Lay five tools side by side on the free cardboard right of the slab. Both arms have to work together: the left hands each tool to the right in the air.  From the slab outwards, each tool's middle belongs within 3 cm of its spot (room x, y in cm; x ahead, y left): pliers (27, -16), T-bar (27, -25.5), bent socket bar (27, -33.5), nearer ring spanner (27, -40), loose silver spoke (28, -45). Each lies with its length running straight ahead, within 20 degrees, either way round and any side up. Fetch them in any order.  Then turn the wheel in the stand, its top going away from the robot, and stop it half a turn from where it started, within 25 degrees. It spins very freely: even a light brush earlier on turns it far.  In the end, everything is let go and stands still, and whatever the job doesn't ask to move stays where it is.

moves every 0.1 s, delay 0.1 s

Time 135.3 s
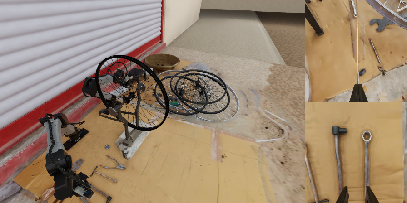C538 R417695319534593490453508412026 L447685553565565539561486422001

R525432551506502476506 L527442442485516483500
R523434555507502476506 L525443439484518484500
R520436556508502476505 L521442437484519485500
R519437556509502476500 L518440437484520485500
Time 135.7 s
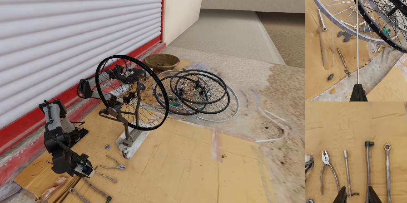C538 R424673335555583491455520413032 L456666536581556518541468415001

R517436555509501475500 L514439437485522486500
R516435555509500475500 L511439437485522487500
R515435554509499475500 L507438437484523488500
R514434554508498475500 L504437438484524488500
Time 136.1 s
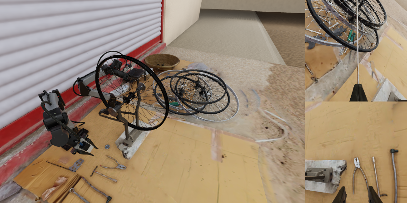C538 R428652353573568496461536415033 L460647516589544490514454412001

R512434553508496475506 L499435442484523489500
R510434553508496475506 L495434442484524489500
R508433552508494475505 L490432443484524489500
R506433553508493475500 L486431444484525489500
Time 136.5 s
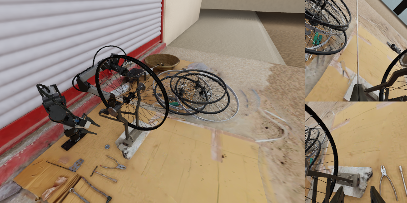C538 R430632372587548503475550417039 L460627498587531462486442420001

R503431552508492475500 L481429448485525488500
R501431551509491475500 L478427450485525487500
R499430550509490476505 L472425453485525486500
R497429549509489476505 L468423455485525486500
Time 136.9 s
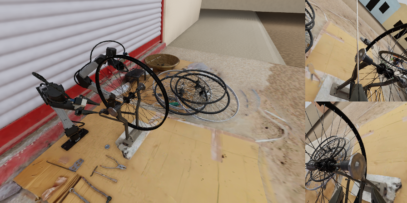C538 R430612390596525514496560420041 L453607482576516437461433437001

R493427548508488476505 L463423460484525486500
R489423548508488476500 L459423463484526485500
R484419548507487474500 L455428467485526486500
R479416548507486473500 L452430469485527486500
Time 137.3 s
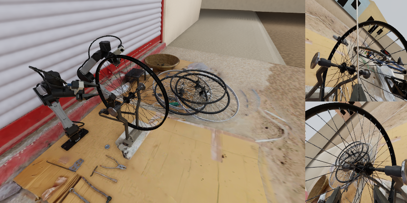C538 R427593407595504530520567428046 L441586469556497417439431461001

R473417546507486473505 L451435473485527486500
R469417545508485473505 L451439477485527487500
R462418543509485472505 L453445480486527488500
R456418542510484471500 L453448481486527488500
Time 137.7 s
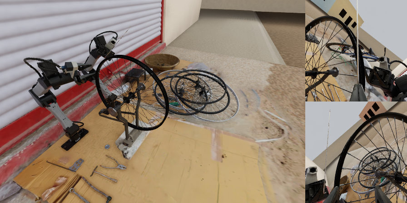C538 R419572423586480546547565441051 L426569460527481406424435492001

R452425534511486472500 L454456481487528489500
R450430527511488473500 L454461481488528490500
R457445516510492478500 L460468483489524492500
R464455510509494482500 L463473484489521492500
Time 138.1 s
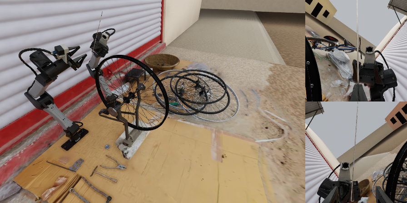C538 R405554435570457558570556457052 L412560451492471404423441524001

R478470502507498487500 L473479489491514494500
R487479499505501491500 L481482494491509495500
R504492493503503496500 L490484500492503496500
R512499491502504500500 L495486504493500496500
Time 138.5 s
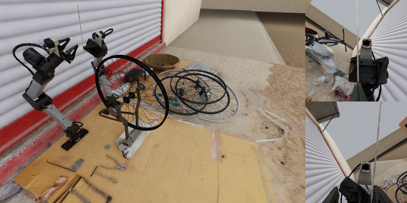C538 R398548438563449559577550461052 L405557446476468408427444538001

R512499491502504500500 L498489505494498497500
R512500492502503500500 L499490505495498497500
R512499492502503500500 L499491505495498497500
R512499492502503500500 L499491504496499497500
